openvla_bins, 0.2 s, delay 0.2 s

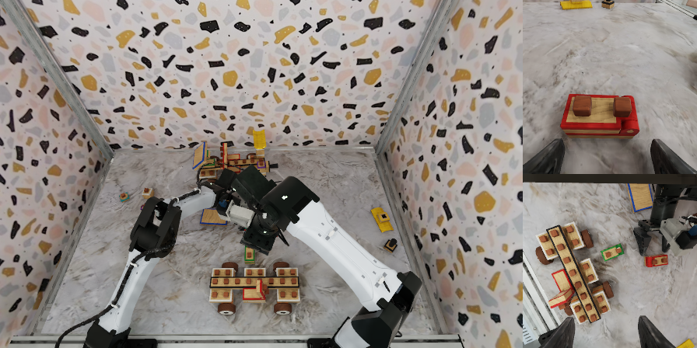R -11 150 714, -22 44 87, 36 -80 49, 59. L 6 159 1020, 88 45 14, -26 70 -66, 77. Camera 907, -3 -63 -77

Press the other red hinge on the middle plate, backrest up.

131 103 148 121 151 177 162 96 138 103 134 79 138 210
